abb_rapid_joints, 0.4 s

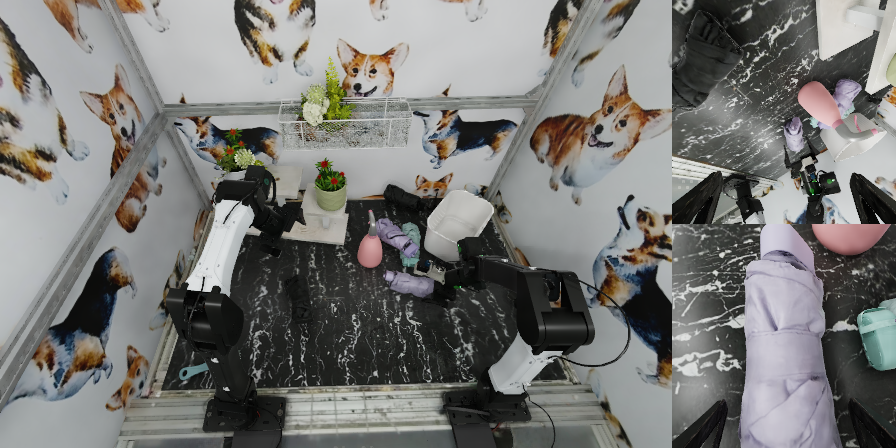R joints -2 99 51 -27 -34 -70, 330 -222 37, 24 55 -80, 95 -32 6, 91. L joints -8 105 114 -83 26 -71, 368 175 260, 18 -46 -87, 81 -42 40, 91. Camera -127 66 901, 65 0 -76, -3 -100 -2
T_ROB_R: MoveAbsJ [-2.2,99.0,51.2,-26.6,-33.8,-69.6], vmax, fine, tool0;
T_ROB_R: g_MoveTo 91.4;
T_ROB_L: MoveAbsJ [-8.2,105.2,113.5,-82.6,26.0,-70.6], vmax, fine, tool0;
T_ROB_L: g_MoveTo 91.4;

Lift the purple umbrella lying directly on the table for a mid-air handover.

T_ROB_R: MoveAbsJ [-2.4,99.0,49.9,-25.5,-32.3,-68.7], vmax, fine, tool0;
